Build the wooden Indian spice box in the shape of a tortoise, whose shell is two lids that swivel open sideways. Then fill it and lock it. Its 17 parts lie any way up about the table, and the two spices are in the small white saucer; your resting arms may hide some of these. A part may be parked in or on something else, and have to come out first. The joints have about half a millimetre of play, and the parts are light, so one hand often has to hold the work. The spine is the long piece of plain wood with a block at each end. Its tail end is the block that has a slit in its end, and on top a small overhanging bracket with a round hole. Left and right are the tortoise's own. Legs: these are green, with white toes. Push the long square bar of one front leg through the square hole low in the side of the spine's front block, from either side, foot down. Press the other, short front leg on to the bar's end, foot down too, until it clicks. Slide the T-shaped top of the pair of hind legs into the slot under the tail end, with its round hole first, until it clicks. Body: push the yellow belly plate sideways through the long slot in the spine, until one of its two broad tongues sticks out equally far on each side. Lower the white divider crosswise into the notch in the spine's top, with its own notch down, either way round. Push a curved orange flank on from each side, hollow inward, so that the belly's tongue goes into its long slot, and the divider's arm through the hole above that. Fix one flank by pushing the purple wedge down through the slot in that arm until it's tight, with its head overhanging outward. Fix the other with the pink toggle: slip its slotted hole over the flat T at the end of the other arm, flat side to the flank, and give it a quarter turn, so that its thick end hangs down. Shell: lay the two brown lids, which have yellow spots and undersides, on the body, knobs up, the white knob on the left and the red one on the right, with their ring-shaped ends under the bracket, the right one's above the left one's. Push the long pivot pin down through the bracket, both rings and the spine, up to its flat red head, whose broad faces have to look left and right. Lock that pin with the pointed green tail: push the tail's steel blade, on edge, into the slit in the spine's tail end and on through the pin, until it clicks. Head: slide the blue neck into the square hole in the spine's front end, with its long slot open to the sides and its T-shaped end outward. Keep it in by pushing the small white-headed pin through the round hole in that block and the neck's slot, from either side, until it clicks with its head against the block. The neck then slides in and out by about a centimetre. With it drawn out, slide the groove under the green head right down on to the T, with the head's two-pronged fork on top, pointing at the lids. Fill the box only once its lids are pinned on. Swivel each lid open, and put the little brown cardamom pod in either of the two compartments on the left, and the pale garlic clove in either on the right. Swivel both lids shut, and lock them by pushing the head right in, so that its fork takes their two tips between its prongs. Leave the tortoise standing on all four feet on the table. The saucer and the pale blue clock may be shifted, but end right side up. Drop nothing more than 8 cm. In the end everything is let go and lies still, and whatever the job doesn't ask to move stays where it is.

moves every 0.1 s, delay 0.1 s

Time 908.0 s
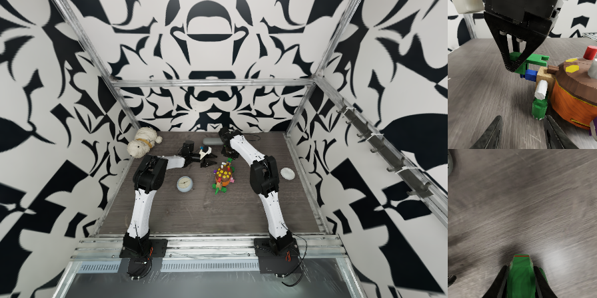C551 R513683382509596525593501463025 L490685379598521501501500400044

R500503499
R500503499
R500502499
hold
hold
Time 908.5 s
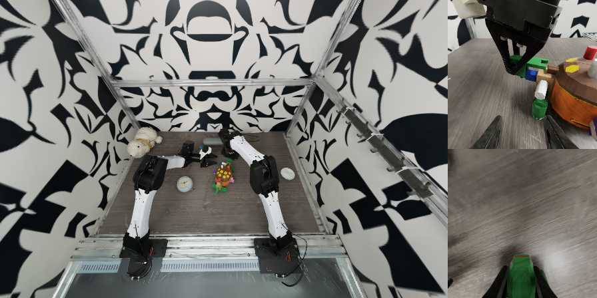C551 R513684382509596525593501463025 L490685379598521501501500400044

hold
R500502499
R500505499
R500507499
R500508499
R500507499
R500507499
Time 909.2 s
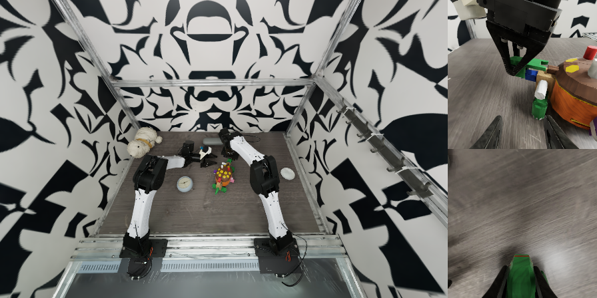C551 R513685382509596525593501464025 L490685379598521501501500400044

R500506499
R500505499
R500505499
R500504499
R500504499
